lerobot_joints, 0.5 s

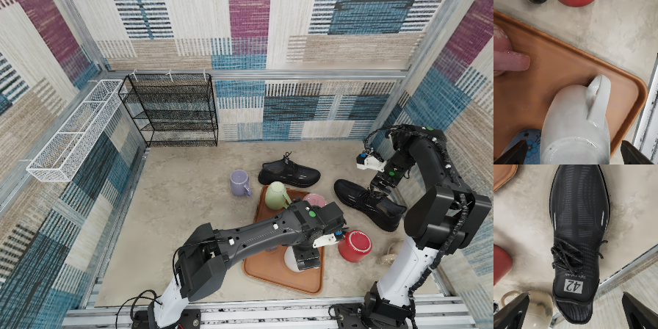R joints -18 115 110 -84 0 -62, 367 -424 147, 0 0 -100, 69 -72 0, 92. L joints -67 123 109 -68 1 15, 171 -115 101, 3 -15 -99, -99 -13 -1, 88. Camera -46 55 799, 63 -1 -77, -3 -100 -1
{"right_j1.pos": -18.2, "right_j2.pos": 115.1, "right_j3.pos": 110.3, "right_j4.pos": -84.4, "right_j5.pos": -0.1, "right_j6.pos": -61.8, "right_grip.pos": 99, "left_j1.pos": -67.1, "left_j2.pos": 122.6, "left_j3.pos": 109.4, "left_j4.pos": -67.8, "left_j5.pos": 1.2, "left_j6.pos": 15.1, "left_grip.pos": 95}

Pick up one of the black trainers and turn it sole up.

{"right_j1.pos": -18.2, "right_j2.pos": 115.1, "right_j3.pos": 110.3, "right_j4.pos": -84.4, "right_j5.pos": -0.1, "right_j6.pos": -61.8, "right_grip.pos": 100, "left_j1.pos": -67.1, "left_j2.pos": 122.8, "left_j3.pos": 110.2, "left_j4.pos": -68.4, "left_j5.pos": 1.1, "left_j6.pos": 15.0, "left_grip.pos": 100}
